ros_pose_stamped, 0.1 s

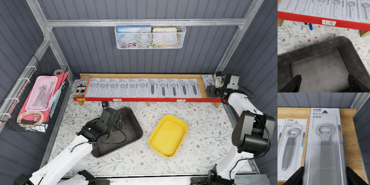R 492 -415 153, 71 -4 -71, -4 -100 2, 67. L 287 197 176, 70 0 -72, 7 -100 7, 83. Camera -107 54 902, 62 -1 -78, -2 -100 -1
right_pose: {position: {x: 0.4921, y: -0.4154, z: 0.1525}, orientation: {x: 0.924, y: -0.014, z: 0.383, w: 0.015}}
right_gripper: {position: 0.0672}
left_pose: {position: {x: 0.2868, y: 0.1969, z: 0.1757}, orientation: {x: 0.926, y: 0.045, z: 0.375, w: 0.018}}
left_gripper: {position: 0.0828}

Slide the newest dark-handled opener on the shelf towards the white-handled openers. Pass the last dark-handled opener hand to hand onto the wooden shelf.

right_pose: {position: {x: 0.4958, y: -0.4117, z: 0.1386}, orientation: {x: 0.923, y: -0.020, z: 0.383, w: 0.008}}
right_gripper: {position: 0.0542}
left_pose: {position: {x: 0.2891, y: 0.2062, z: 0.1789}, orientation: {x: 0.915, y: 0.020, z: 0.403, w: 0.006}}
left_gripper: {position: 0.0840}
